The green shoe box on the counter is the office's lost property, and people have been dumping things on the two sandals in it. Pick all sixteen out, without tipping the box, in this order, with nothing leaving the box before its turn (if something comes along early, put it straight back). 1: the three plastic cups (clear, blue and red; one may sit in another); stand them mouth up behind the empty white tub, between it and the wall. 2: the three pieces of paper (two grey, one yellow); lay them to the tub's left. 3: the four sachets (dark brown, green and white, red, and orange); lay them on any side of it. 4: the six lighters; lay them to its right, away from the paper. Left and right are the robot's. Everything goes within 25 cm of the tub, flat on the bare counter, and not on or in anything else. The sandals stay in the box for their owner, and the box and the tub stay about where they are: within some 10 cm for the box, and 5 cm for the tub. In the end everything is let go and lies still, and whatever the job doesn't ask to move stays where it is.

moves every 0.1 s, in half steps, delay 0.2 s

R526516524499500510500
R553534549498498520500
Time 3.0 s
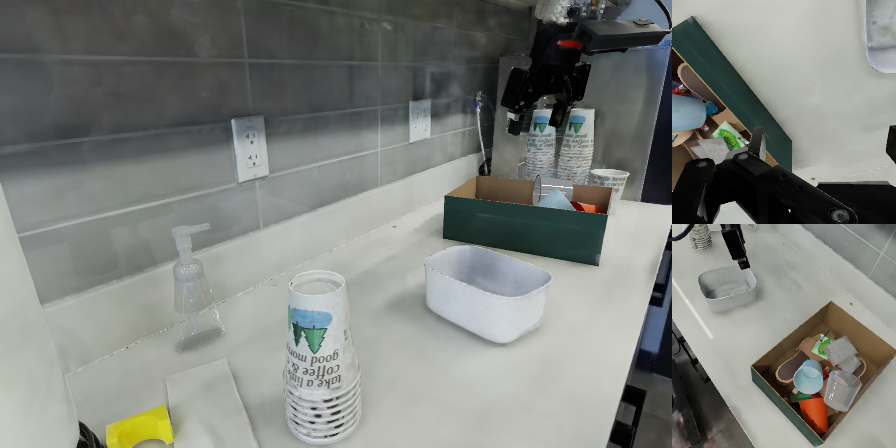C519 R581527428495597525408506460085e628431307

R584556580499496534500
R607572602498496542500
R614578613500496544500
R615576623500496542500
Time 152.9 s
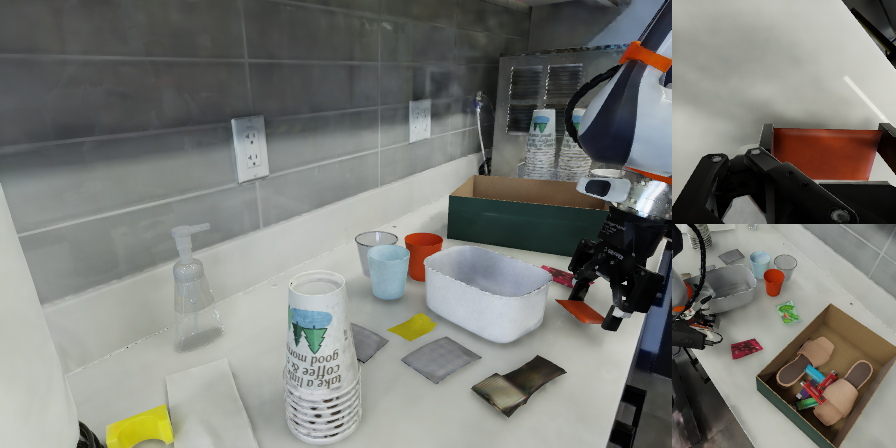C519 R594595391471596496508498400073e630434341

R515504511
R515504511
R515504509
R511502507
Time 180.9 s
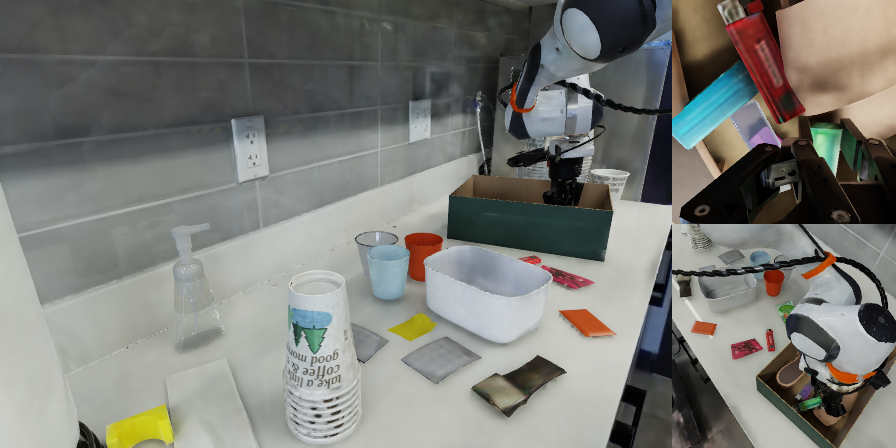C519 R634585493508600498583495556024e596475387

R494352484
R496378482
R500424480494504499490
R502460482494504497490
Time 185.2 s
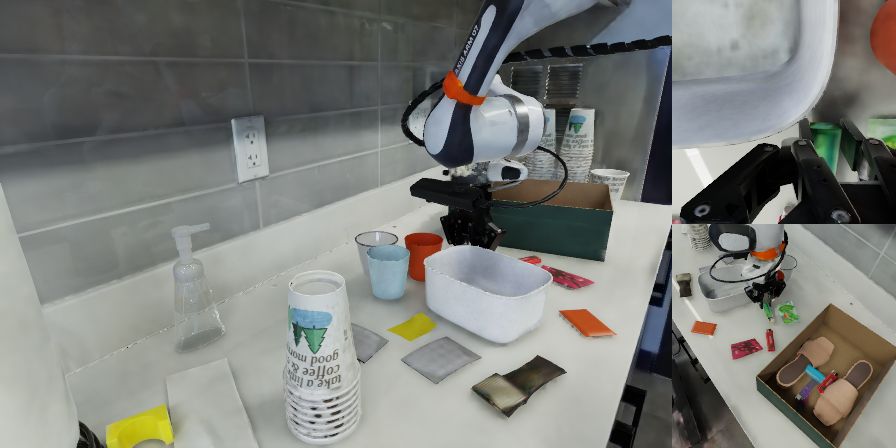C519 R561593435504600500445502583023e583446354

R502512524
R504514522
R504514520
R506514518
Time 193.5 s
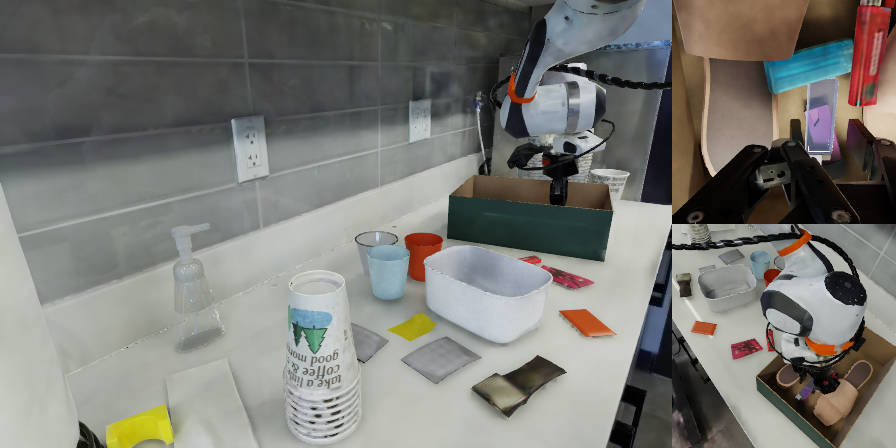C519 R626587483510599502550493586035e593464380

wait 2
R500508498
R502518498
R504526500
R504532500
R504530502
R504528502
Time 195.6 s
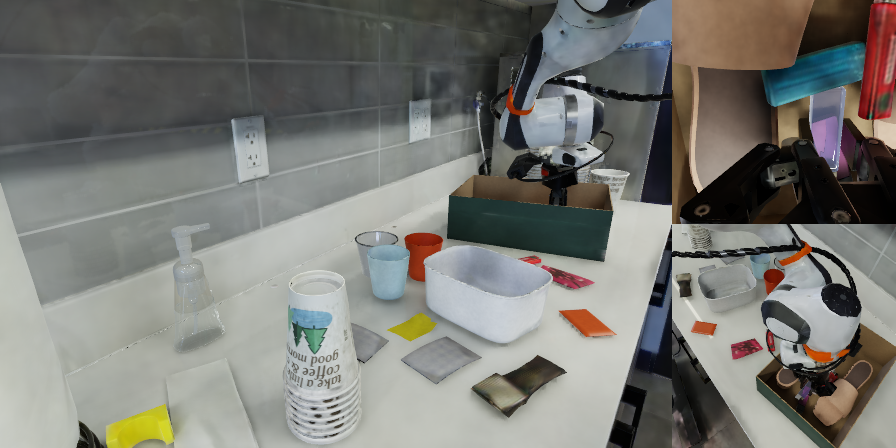C519 R626593483510599502550493586022e593468382

R500500498500502500479
R500500498500500500479
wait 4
R508482495
R513464491
R513418491
R509374489
R500344484
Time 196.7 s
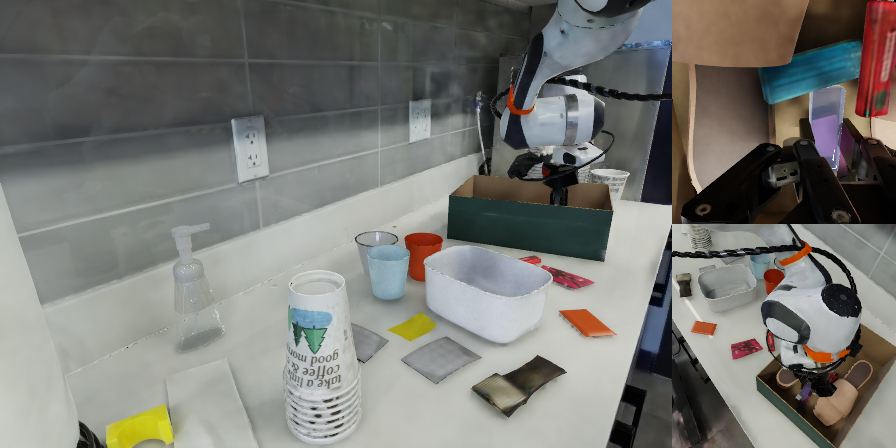C519 R628589484510599504551492586022e593465380

R494332478
R491356473494502503490
R493386473494504503490
R497432472494504501490
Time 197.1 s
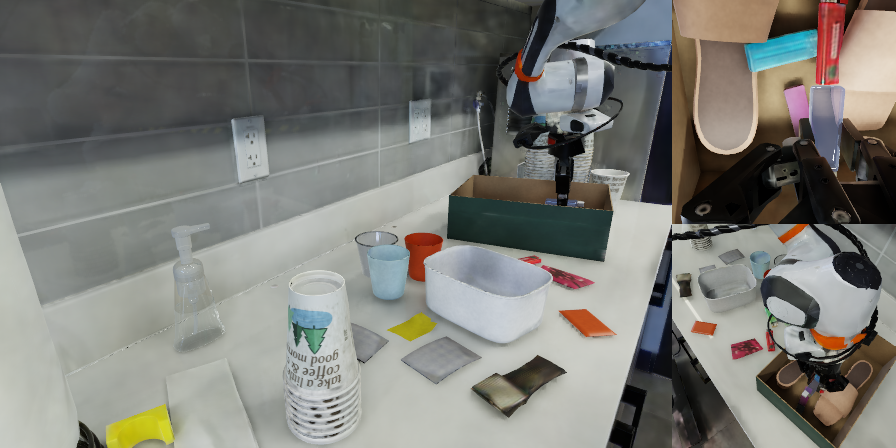C519 R628568485509599505549491587022e595458375

R499464474494504499490
R502484476494504497490
R502492476493504495490
R502492478493504495490
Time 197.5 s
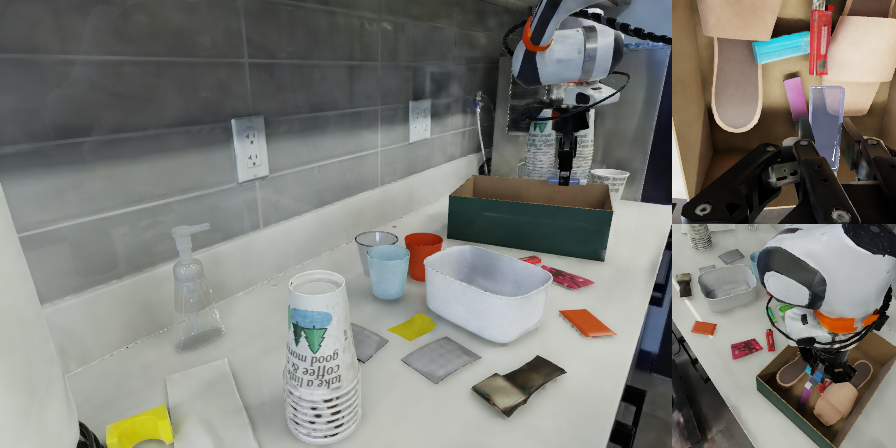C519 R628562485507600505549492587022e596454372

R502492478494504497490
R502490482496504496490
R503492486
R501492490
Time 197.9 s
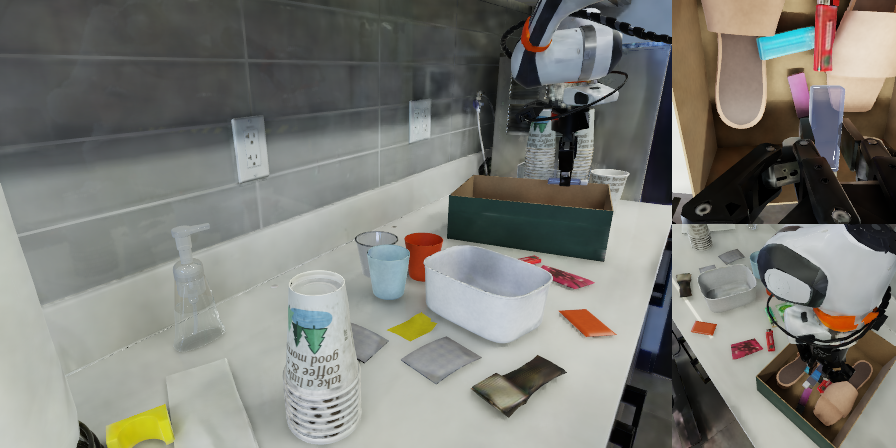C519 R628562483510600503550493586022e596454372

R497494494
R498496496
hold
hold
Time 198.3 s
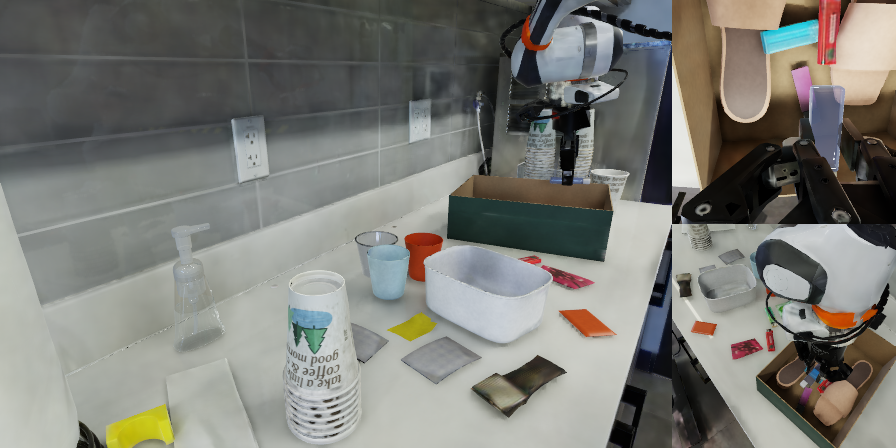C519 R628561482510599502551493586022e596453371

hold
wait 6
R472502477498482502490
R443504451498466502490
R406504421496446504490
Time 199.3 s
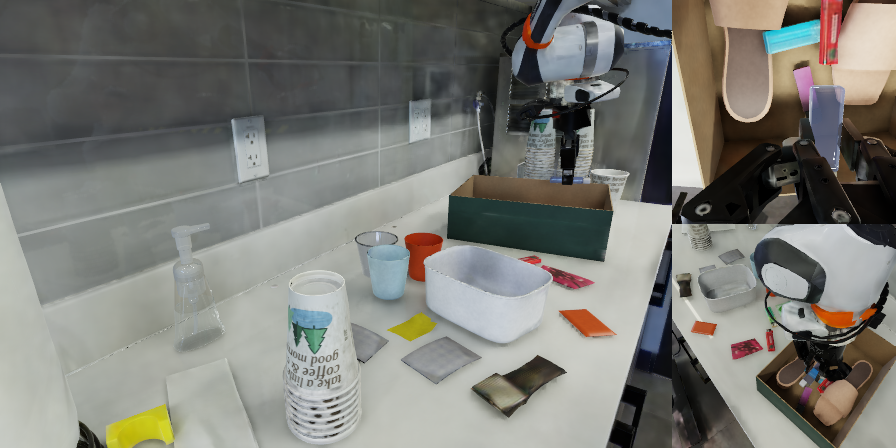C519 R628561481510599502550493586022e596452369

R382502399499434508490
R370502384499426510490
R369502376499422512490
R373512374499424512490
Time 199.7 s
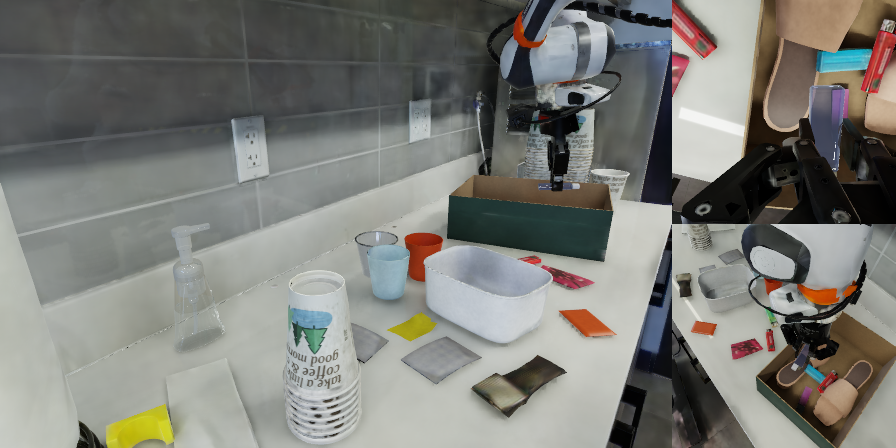C519 R613563470510600501524497597022e595446362

R377522375499426512490
R382540379499430510490
R384552383499434510490
R391564392499434508490
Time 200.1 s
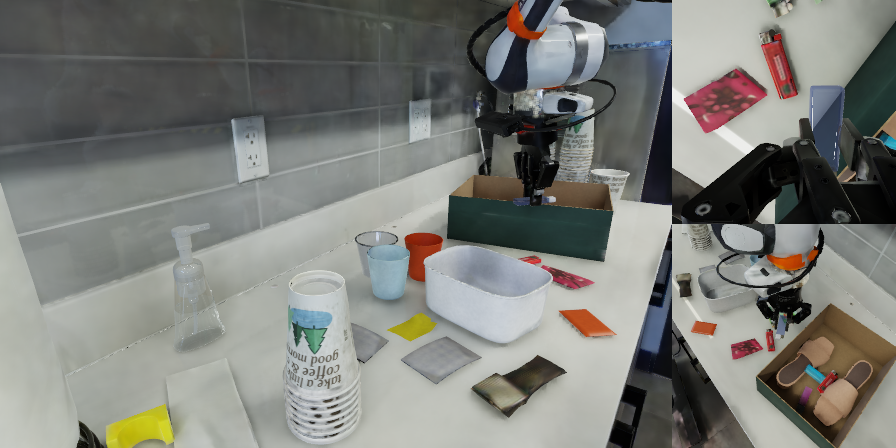C519 R590568449504600500483501598022e598439350

R398570402501432508490
R429584431501442506490
R453598454501456506490
R483598486503474506490
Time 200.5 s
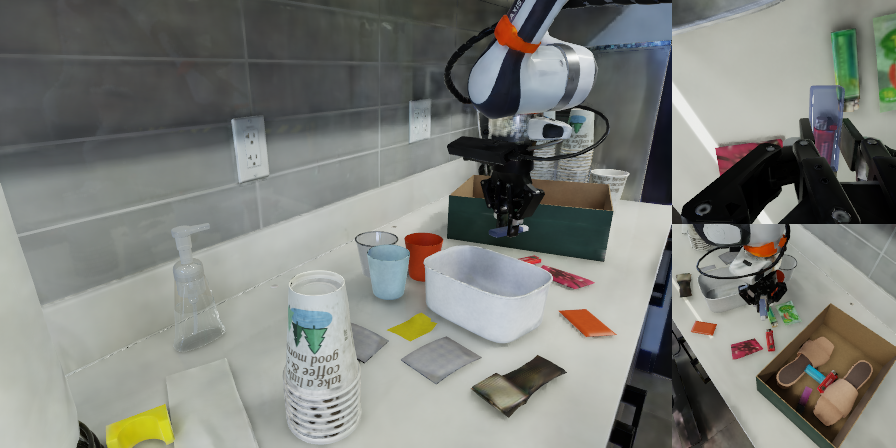C519 R573578433502600499452502588022e596438347

R503598508502486502490
R512582521502492500490
R512566525
R509542527
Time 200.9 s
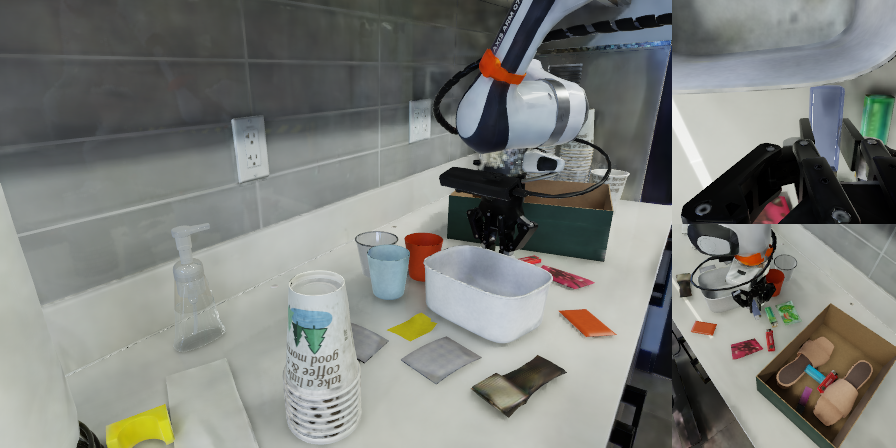C519 R571589429500600498445501583022e592440350

R505526528
R503514528
R503510528
R503510526
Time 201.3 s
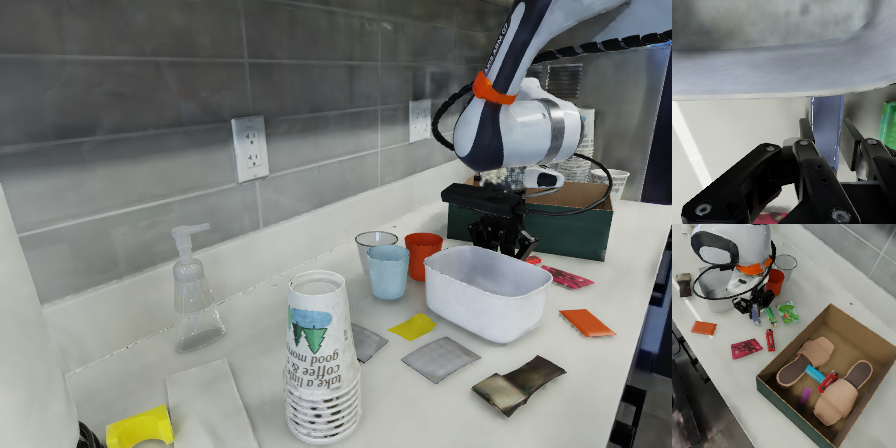C519 R572593429501600498444502583022e589443353

R504512524
R506512522
R504510516
R501508508
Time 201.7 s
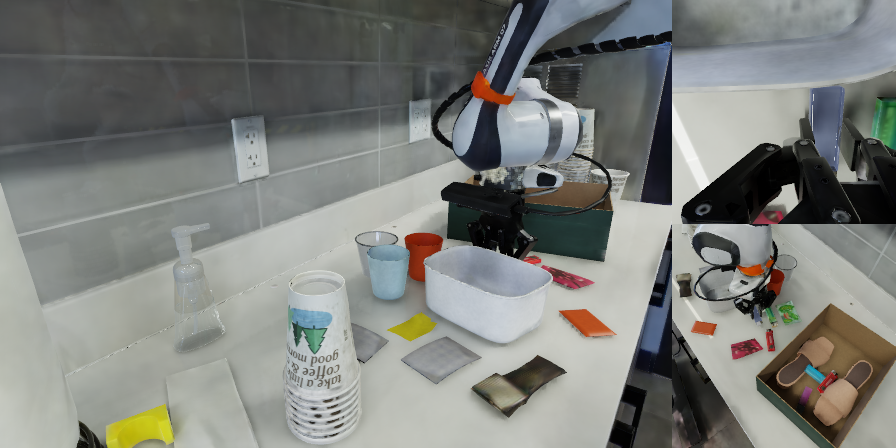C519 R572594431500600499444501583022e589444354

R498504502
hold
hold
R500496498
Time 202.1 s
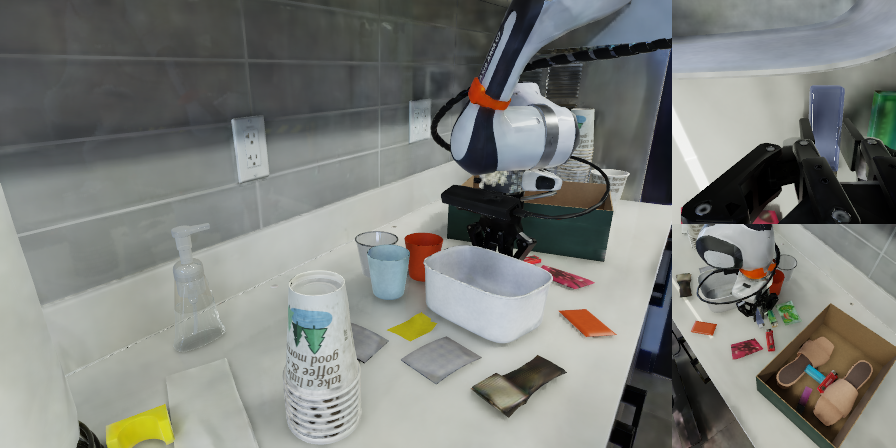C519 R572595432500600499444501583022e588445355

R500496498
R500496498
R500496498
R500496498
R500496498
R500496498
R500496498500502500514
R500496498500502500507
R500496498500502500507
R500496498
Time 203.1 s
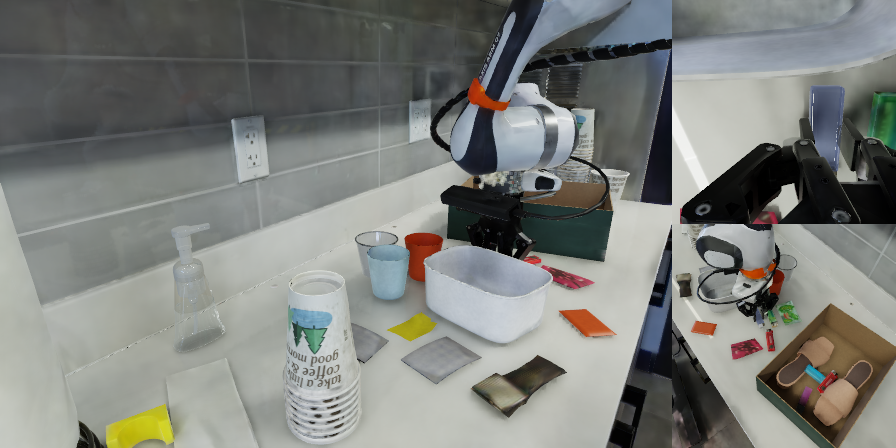C519 R572595432500600500444501583028e588445355

R502496498
R502498498
R502498496
R502500496
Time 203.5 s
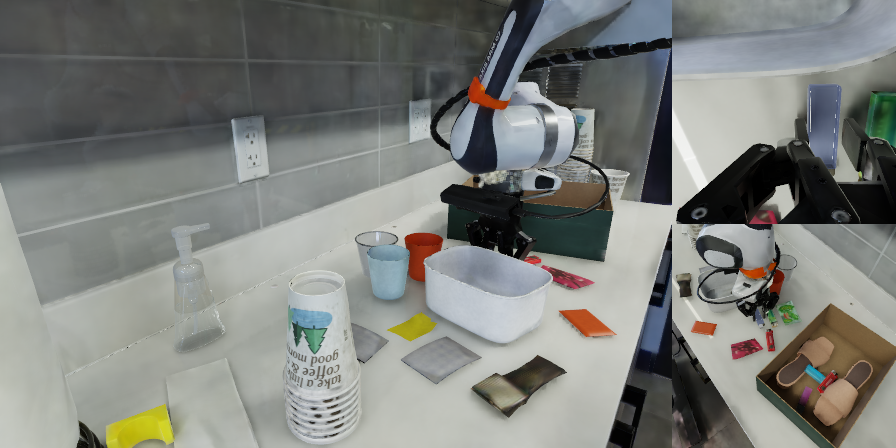C519 R572595433500600500444500583028e588445355

R501500494
R501500494
R502470496
R500440496
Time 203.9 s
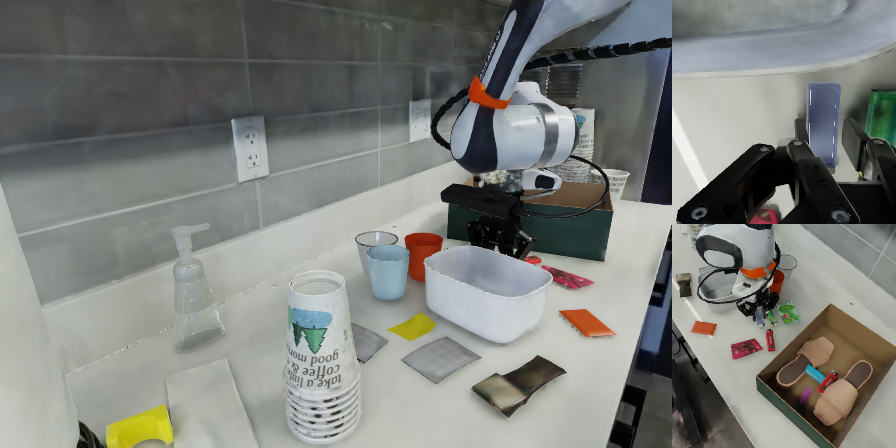C519 R572594432500600500445500583028e588444354

R502390498
R504350496
R534338515498510502500
R561340532498520504500
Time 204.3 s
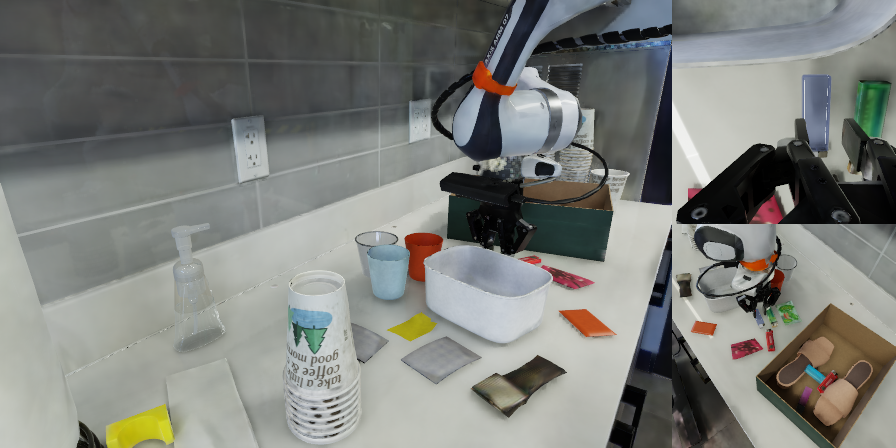C519 R573581434501600500445501584028e595439348

R600378560500534502500
R625412584500544500500
R641448601500548498500
R646470612497550494500
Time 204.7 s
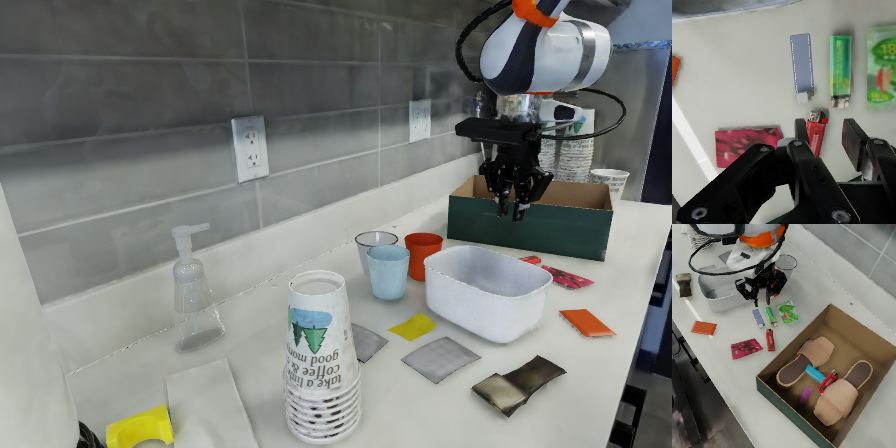C519 R583563440498600501458498591028e605434343

R644486618497552494500
R641500627497554492500
R641512631495556492513
R642522635495556490513
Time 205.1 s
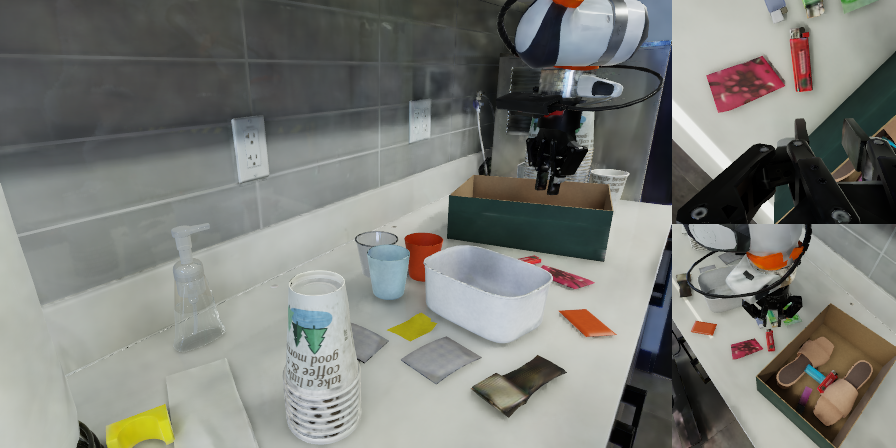C519 R606557454496600502484498599028e607436348

R637528631495552490517
R631534626495550492508
R605534608493540493510
R583534592493530495500
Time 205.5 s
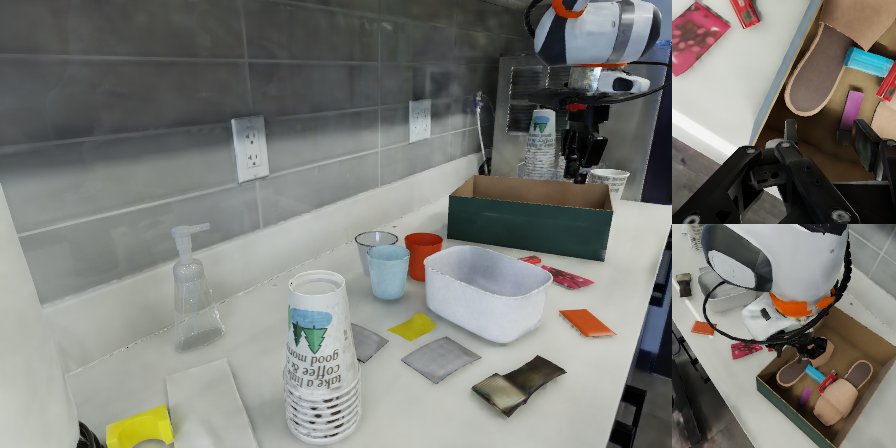C519 R627557469497600502514498599049e604443360

R547530566495518494500
R519526546496508496500
R501522530
R494516523
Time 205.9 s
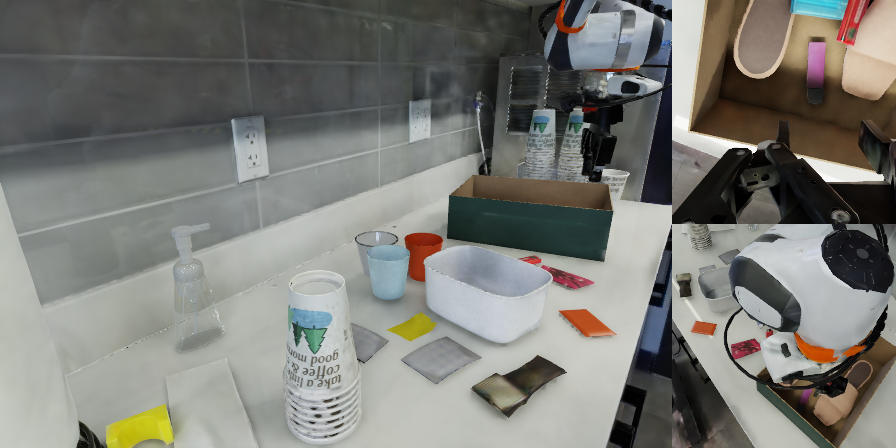C519 R638559478500600501527499596052e603450370

R496514519
R498514516
R499516514
R501514510
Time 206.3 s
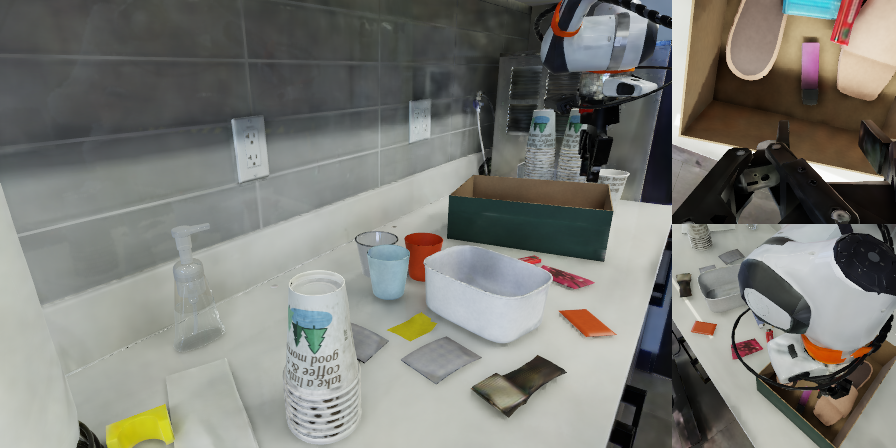C519 R637560479500600501527499596052e602452372

R501508506
hold
hold
R498494498
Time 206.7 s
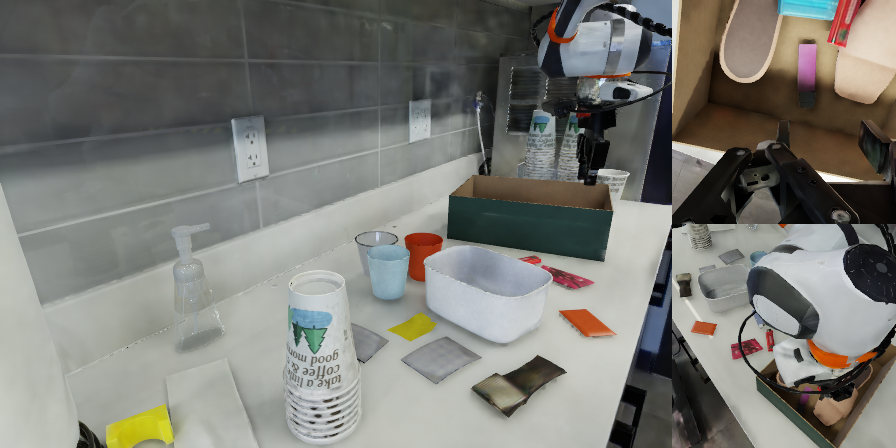C519 R638562481500600500527500596052e602454374

R500496496
R500496496
R500498496
R500498496
R498498496
R498498496
R498498496
R490538499500500502494
R482578504500500502494
R481622508500500500492
